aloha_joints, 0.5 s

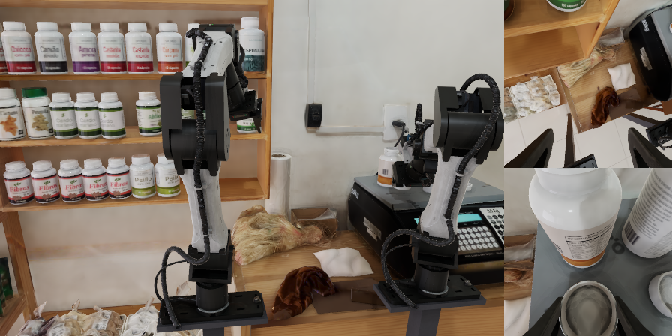R joints -24 71 37 -7 -14 -12, 337 -340 238, 77 -9 -63, -11 -99 1, 48. L joints -11 70 93 -81 13 -1, 246 142 424, 46 -31 -83, -30 -94 19, 73. Camera -610 228 604, 95 -12 -30, -12 -99 0
[-0.199, 1.220, 1.619, -1.414, 0.222, -0.013, 0.78, -0.427, 1.247, 0.652, -0.117, -0.239, -0.214, 0.51]

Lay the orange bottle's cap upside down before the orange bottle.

[-0.191, 1.213, 1.643, -1.428, 0.225, 0.017, 0.79, -0.425, 1.251, 0.647, -0.114, -0.229, -0.225, 0.05]
